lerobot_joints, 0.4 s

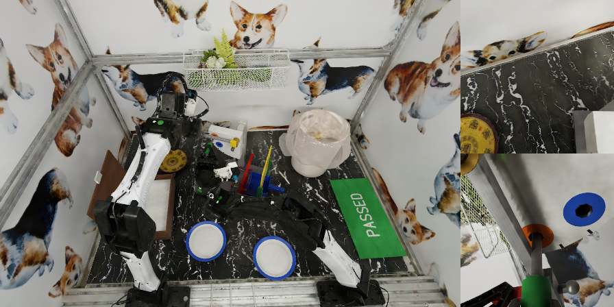R joints 62 134 102 45 66 94, 414 139 258, 100 -7 7, 8 26 -96, 19. L joints -12 102 107 -44 5 5, 484 183 313, 73 -25 -64, -33 -94 -1, 17. Camera -128 69 894, 63 -1 -77, -3 -100 -1
{"right_j1.pos": 61.5, "right_j2.pos": 134.4, "right_j3.pos": 102.4, "right_j4.pos": 44.7, "right_j5.pos": 65.8, "right_j6.pos": 94.3, "right_grip.pos": 21, "left_j1.pos": -12.5, "left_j2.pos": 102.4, "left_j3.pos": 107.3, "left_j4.pos": -44.4, "left_j5.pos": 4.6, "left_j6.pos": 4.9, "left_grip.pos": 19}

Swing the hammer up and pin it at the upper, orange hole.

{"right_j1.pos": 61.3, "right_j2.pos": 134.7, "right_j3.pos": 102.8, "right_j4.pos": 44.6, "right_j5.pos": 65.7, "right_j6.pos": 94.5, "right_grip.pos": 38, "left_j1.pos": -12.3, "left_j2.pos": 101.9, "left_j3.pos": 105.6, "left_j4.pos": -43.4, "left_j5.pos": 5.1, "left_j6.pos": 4.6, "left_grip.pos": 43}
